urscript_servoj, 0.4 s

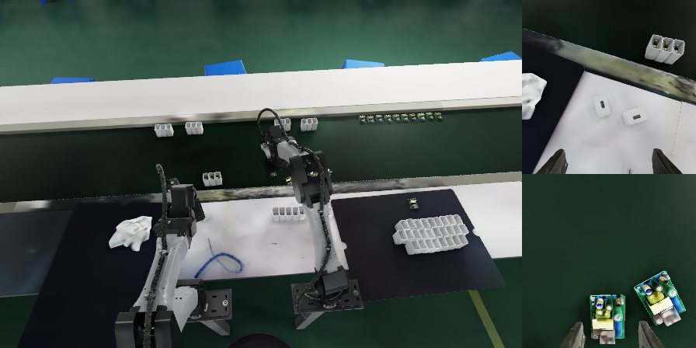R joints 12 143 108 -37 -3 -11, 528 -81 14, 29 12 -95, 39 -92 0, 43. L joints -2 55 34 -30 -14 -16, 269 232 178, 62 22 -75, 33 -94 -1, 66. Camera -157 8 984, 56 -3 -83, -7 -100 -1
servoj([0.2039, 2.4937, 1.8816, -0.6427, -0.0598, -0.1862]) # right
rq_move(138) # right
servoj([-0.0316, 0.9620, 0.6005, -0.5294, -0.2437, -0.2813]) # left
rq_move(75) # left

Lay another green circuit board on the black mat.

servoj([0.2029, 2.5167, 1.8783, -0.6432, -0.0633, -0.1955]) # right
rq_move(72) # left
